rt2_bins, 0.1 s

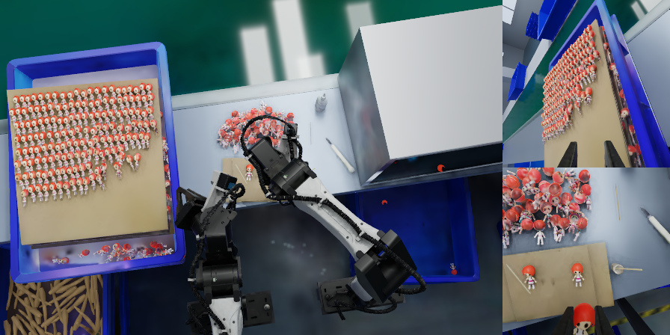R 318 -17 135, 37 -14 -92, -28 -96 3, 17. L 270 220 237, 81 37 -45, -15 -62 -77, 22. Camera 29 110 1413, 23 -3 -97, -15 -99 0

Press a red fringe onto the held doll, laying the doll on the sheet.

0 125 134 120 126 119 129 212 131 133 130 116 131 134 194
